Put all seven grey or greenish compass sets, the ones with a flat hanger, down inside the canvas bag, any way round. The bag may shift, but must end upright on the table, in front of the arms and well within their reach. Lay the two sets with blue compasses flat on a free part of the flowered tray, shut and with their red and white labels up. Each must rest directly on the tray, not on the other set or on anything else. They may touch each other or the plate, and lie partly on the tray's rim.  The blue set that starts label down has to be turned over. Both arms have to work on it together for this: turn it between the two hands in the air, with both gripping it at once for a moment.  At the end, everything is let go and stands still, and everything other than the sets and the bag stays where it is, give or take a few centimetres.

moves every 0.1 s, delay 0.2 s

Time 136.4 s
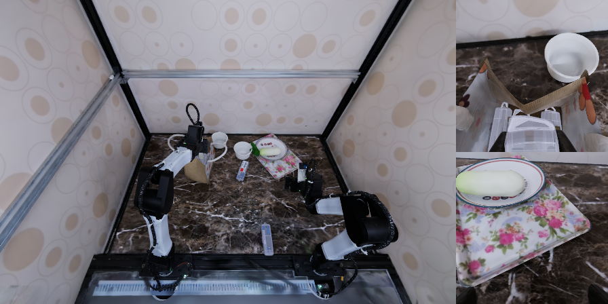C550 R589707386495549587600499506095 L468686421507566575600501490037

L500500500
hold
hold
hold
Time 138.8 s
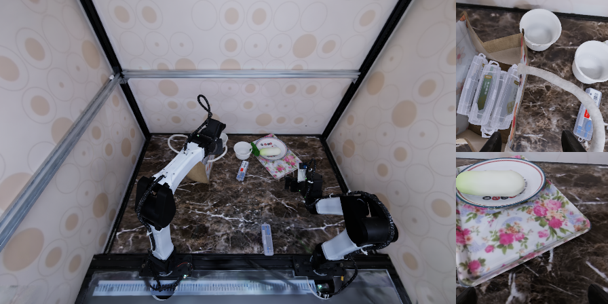C550 R589707386495549587600499506095 L487670398501579561600494507049

L523495434499489505500
L523500437501491506500
L523506440502493506500
L524509444504495506500
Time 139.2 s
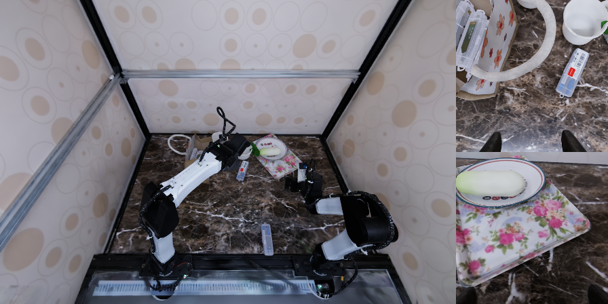C550 R589707386495549587600499506095 L501672376495584554599497513049

L525513447506497505500
L527517450507498505500
L529521453508499505500
L531525457509500505500
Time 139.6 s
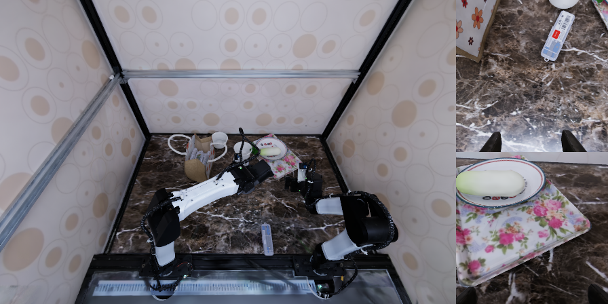C550 R589707386495549587600499506095 L515677355494583555599501510049

L532530459509500505500
L533530461510500504500
L535529463510501502500
L537527464511501500500
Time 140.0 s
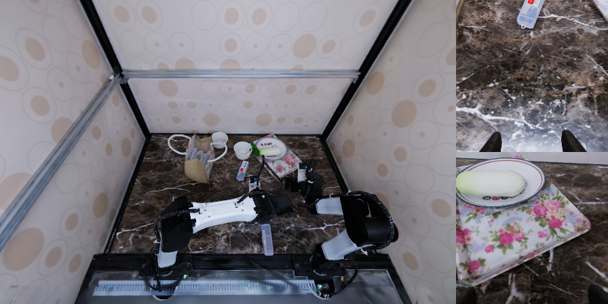C550 R589707386495549587600499506095 L529687337495580560600503504049

L537525469511501498500
L536525472511500497500
L525526484510499498500
L515527493508498499500
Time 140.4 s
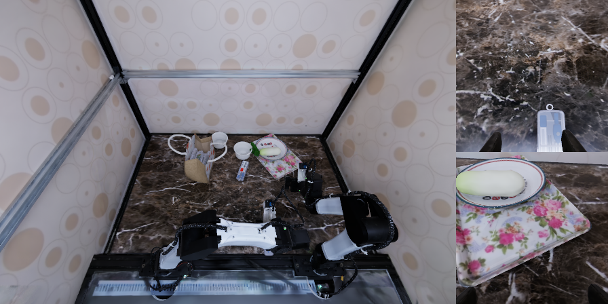C550 R589707386495549587600499506095 L542700322498576564600504499049

L505519502507498499500
L501512507506498500500
L497505508506498501500
L496502508505499503500
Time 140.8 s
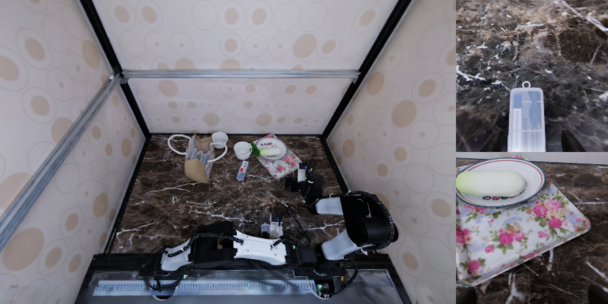C550 R589707386495549587600499506095 L549710316501574567600500498049

L493500508505499504500
L492499508504499505500
L491499508504499505500
L491499507504499505500
